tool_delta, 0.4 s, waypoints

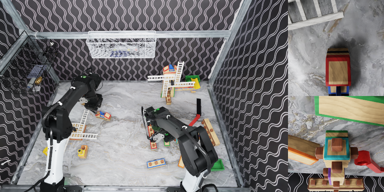R 159 820 375, 57 81 11, -18 0 98, 27. L -297 825 548, 1 100 0, 27 0 96, 45. Camera 914, -1 79 62, 100 1 0

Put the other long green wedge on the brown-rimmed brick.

R498497494500500501501 L500500500500500500501
